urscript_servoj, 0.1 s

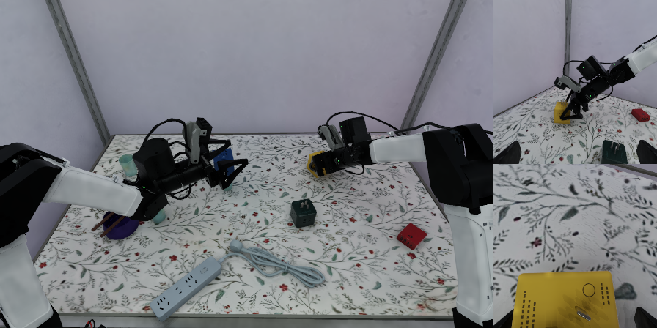R joints 15 128 88 -6 -8 -7, 551 -229 41, 64 31 -71, 44 -90 0, 92. L joints -36 104 51 57 25 -7, 366 48 229, 48 -87 7, -87 -48 9, 93. Camera -162 1 650, 76 3 -65, 2 -100 -2
servoj([0.2613, 2.2405, 1.5376, -0.0984, -0.1444, -0.1307]) # right
rq_move(5) # right
servoj([-0.6287, 1.8075, 0.8828, 1.0004, 0.4385, -0.1170]) # left
rq_move(3) # left

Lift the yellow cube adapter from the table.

servoj([0.2603, 2.2505, 1.5449, -0.0984, -0.1570, -0.1423]) # right
rq_move(113) # right
rq_move(0) # left
